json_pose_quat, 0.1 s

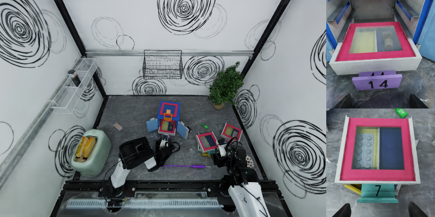R 182 -280 82, 66 16 -74, 24 -97 0, 70. L 301 30 15, 90 -18 -39, -20 -98 -1, 68. Camera -126 52 888, 64 0 -77, 0 -100 1
{"right": {"position": [0.182, -0.280, 0.082], "rotation": [0.042, -0.925, -0.111, -0.360], "gripper": 0.070}, "left": {"position": [0.301, 0.030, 0.015], "rotation": [0.052, 0.830, -0.084, 0.549], "gripper": 0.068}}

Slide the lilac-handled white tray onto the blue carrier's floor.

{"right": {"rotation": [0.043, -0.925, -0.110, -0.360]}, "left": {"position": [0.295, 0.031, 0.021], "rotation": [0.062, 0.810, -0.082, 0.578], "gripper": 0.036}}
